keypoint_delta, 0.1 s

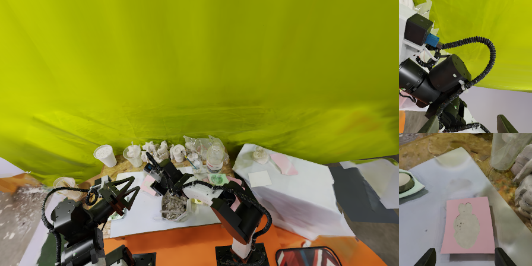R -216 753 346, -70 65 29, 41 3 91, 55. L -231 551 244, 64 6 76, -6 -99 12, 56. Camera 862, -1 76 65, 100 1 0

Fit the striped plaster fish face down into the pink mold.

R503479499492493500494489509 L500500500500505499500496500
